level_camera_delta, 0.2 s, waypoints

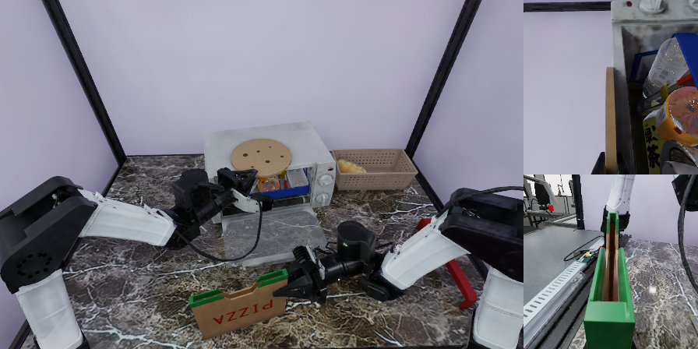R 23 562 280, -95 9 -30, -30 1 95, 15. L -30 476 545, 68 1 74, 0 100 -2, 8. Camera 684, -1 66 75, 100 2 0

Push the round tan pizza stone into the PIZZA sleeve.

R500500499500500500485 L500496500501500500492
